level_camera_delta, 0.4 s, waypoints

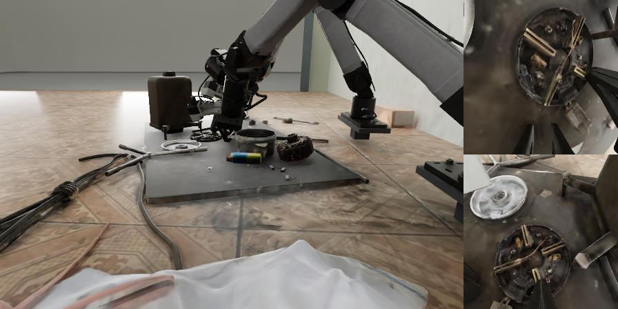R -53 194 900, -61 63 -48, -56 8 82, 0. L -13 200 828, -14 86 49, 12 -47 87, 20. Camera 218, 0 30 96, 100 0 0

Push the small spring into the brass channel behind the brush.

R504505500500501496500 L500491503503471501501
